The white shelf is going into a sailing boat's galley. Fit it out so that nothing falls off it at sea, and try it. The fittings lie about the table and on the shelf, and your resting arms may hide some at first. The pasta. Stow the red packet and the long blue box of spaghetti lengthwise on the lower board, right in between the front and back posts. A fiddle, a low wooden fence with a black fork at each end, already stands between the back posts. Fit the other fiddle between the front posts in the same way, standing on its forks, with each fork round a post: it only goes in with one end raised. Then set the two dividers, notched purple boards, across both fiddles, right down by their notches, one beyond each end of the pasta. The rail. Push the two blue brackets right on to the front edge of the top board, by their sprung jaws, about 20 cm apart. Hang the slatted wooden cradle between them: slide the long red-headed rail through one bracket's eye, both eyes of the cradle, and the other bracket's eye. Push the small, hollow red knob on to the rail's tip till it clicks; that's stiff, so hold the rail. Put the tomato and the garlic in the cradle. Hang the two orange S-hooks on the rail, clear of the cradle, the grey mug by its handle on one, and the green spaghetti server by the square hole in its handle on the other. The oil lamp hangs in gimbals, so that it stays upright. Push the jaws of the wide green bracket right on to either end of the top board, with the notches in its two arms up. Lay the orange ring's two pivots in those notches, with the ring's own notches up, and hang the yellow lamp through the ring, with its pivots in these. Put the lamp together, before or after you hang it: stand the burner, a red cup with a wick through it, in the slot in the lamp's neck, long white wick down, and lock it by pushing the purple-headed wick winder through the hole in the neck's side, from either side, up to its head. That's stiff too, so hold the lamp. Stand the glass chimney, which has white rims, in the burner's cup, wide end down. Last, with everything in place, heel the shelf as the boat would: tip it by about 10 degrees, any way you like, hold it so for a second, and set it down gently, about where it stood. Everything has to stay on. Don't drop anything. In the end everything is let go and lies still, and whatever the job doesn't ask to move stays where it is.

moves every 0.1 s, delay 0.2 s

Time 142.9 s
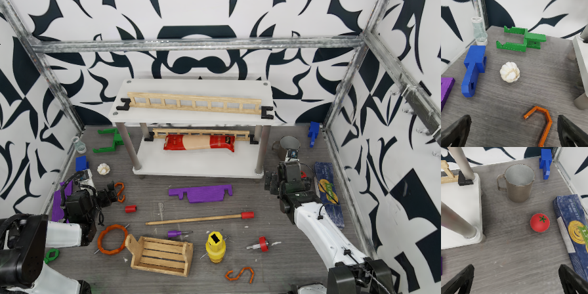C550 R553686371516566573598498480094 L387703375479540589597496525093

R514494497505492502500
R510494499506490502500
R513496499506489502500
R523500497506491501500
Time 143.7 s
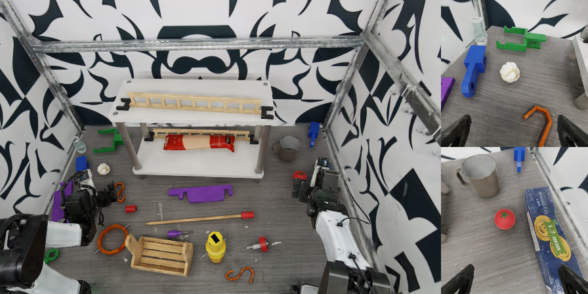C550 R575691367518567572597500477094 L387703375479540589597496525093

R511505502505490500500
R507505504507488499500
R508506504508487499500
R514512502507488499500
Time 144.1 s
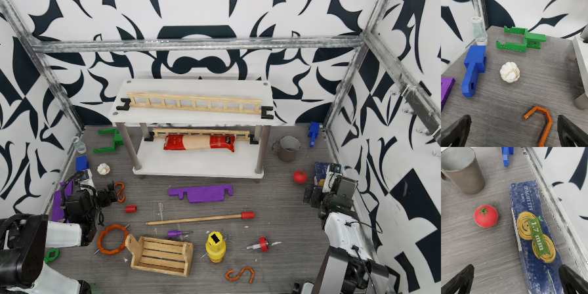C550 R585697365517568571597500476094 L387703375479540589597496525093

R509507503507489498500
R502503506508488498500
R498499507509487497500
R499501505508489498500
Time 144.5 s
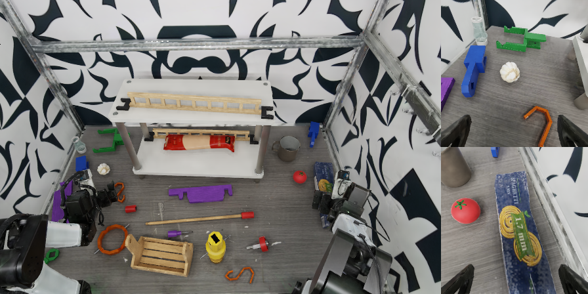C550 R594704363516568571597501478094 L387703375479540589597496525093

R497501504507489498500
R494499505507489498500
R493497506507490498500
R492497506507490499500
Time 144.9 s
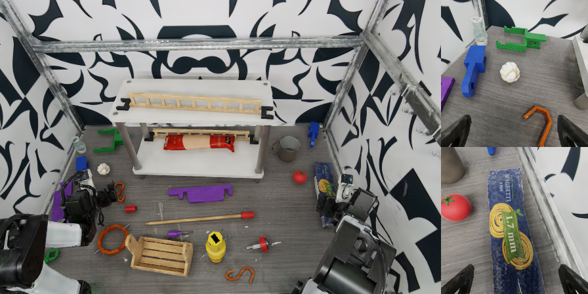C550 R598707362515567573598500480094 L387703375479540589597496525093

R492497505506491499500
R492497504506491499500
R491497504506491499500
R489495505506491499500
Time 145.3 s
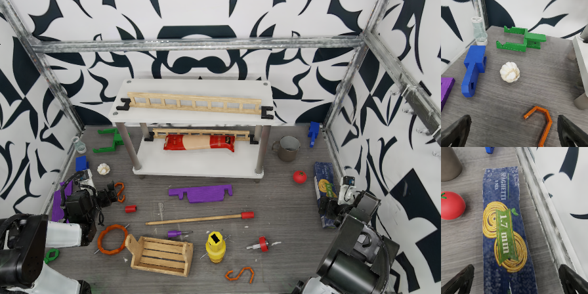C550 R600709362515566574598499481094 L387703375479540589597496525093

R487494505505492500500
R486492506505492500500
R486492505505492500500
R486492505505492500500
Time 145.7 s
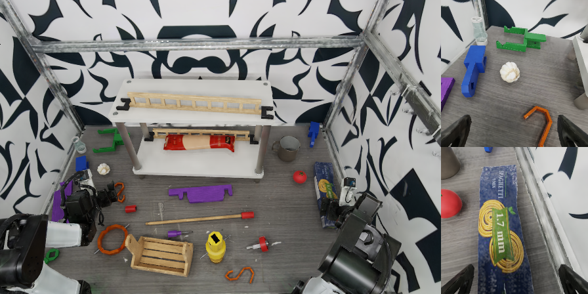C550 R600710361514565574598499482094 L387703375479540589597496525093

R486492505505492500500
R486492505505492500500
R487492505505493500500
R488493505505494500500
R489493505504494500500
R489493504504494500500
R490493504504494500500
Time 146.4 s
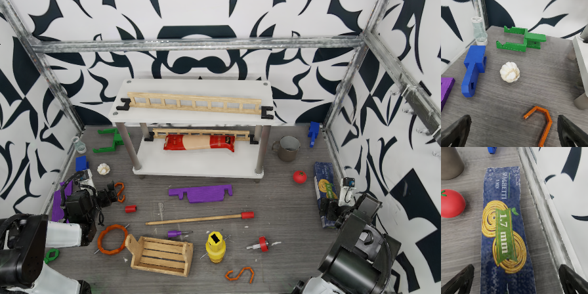C550 R600710362513565575599499484094 L387703375479540589597496525093

R490493504504495500500
R490493504503495500500
R490493504503495500500
R490494503503495500500
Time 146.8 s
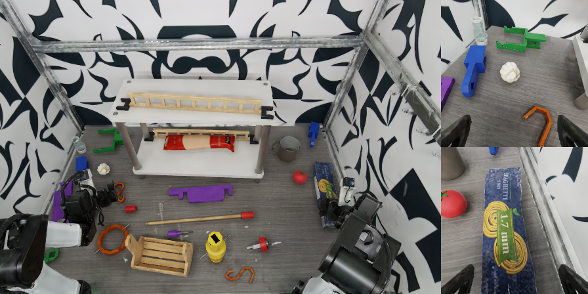C550 R600709362513564576599499484094 L387703375479540589597496525093

R490494503503495500500
R490494503503495500500
R490494503503495500500
R490494504503495500500
R491494503503496500500
R494493503503497499500
R496493503503497499500
R496493503503498499500
